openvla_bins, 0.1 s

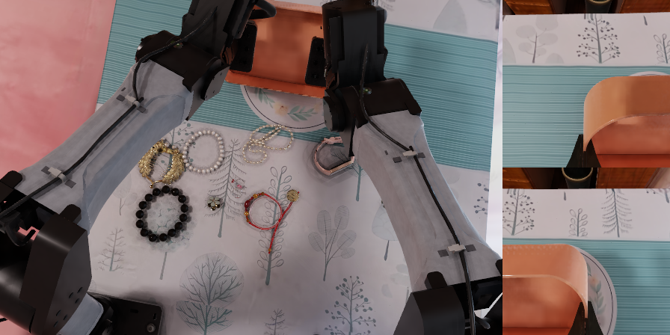R 137 -181 688, 10 -50 86, 99 15 -3, 2. L -37 -209 693, 10 -46 88, 99 17 -3, 2. Camera 751, 0 -15 -99

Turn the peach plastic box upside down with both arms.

128 127 126 147 132 127 0 128 127 126 147 131 127 0
